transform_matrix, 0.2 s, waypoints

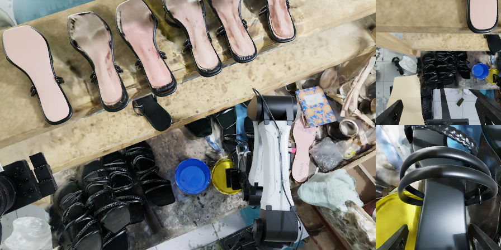R 208 -265 29, 47 -13 -88, -30 -95 -2, 79. L 275 223 548, 42 0 -91, -1 -100 0, 94. Camera 60 4 1056, 35 -16 -92, -41 -91 0
right matrix: 0.832 -0.300 0.467 0.208 -0.273 -0.954 -0.125 -0.265 0.483 -0.024 -0.875 0.029; gripper: 0.079
left matrix: 0.908 -0.008 0.420 0.275 -0.009 -1.000 0.000 0.223 0.420 -0.004 -0.908 0.548; gripper: 0.094

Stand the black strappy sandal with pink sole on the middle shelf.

right matrix: 0.830 -0.309 0.465 0.205 -0.270 -0.951 -0.151 -0.268 0.489 0.000 -0.873 0.025; gripper: 0.037
left gripper: 0.095
